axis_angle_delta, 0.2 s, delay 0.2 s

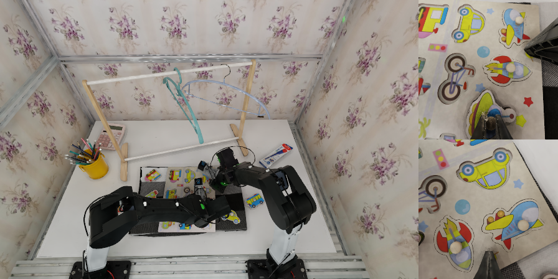R 333 -83 27, 25 47 -85, 90 -44 1, 0. L 238 -33 37, 63 8 -78, 11 -99 -1, 12. Camera -134 -65 875, 65 -1 -76, -1 -100 1

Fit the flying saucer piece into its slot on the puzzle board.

right position: -0.8 -0.6 -1.0; rotation: -0.62 0.79 0.00 3.2
left position: -0.1 0.1 -0.7; rotation: 0.71 0.54 -0.44 1.1; gripper: 0.0
